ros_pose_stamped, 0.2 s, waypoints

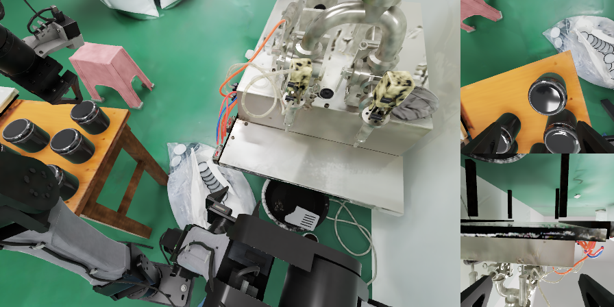R 221 42 27, 89 -30 -33, 31 95 -2, 91. L 323 425 285, 28 15 -95, -34 -91 -24, 80. Camera 51 -1 582, 47 15 -87, 16 -98 -8
right_pose: {position: {x: 0.2214, y: 0.0415, z: 0.0273}, orientation: {x: 0.123, y: 0.807, z: -0.097, w: 0.569}}
right_gripper: {position: 0.0906}
left_pose: {position: {x: 0.3228, y: 0.4253, z: 0.2851}, orientation: {x: -0.969, y: 0.187, z: -0.124, w: 0.102}}
left_gripper: {position: 0.0797}

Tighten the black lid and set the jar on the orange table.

finished: true
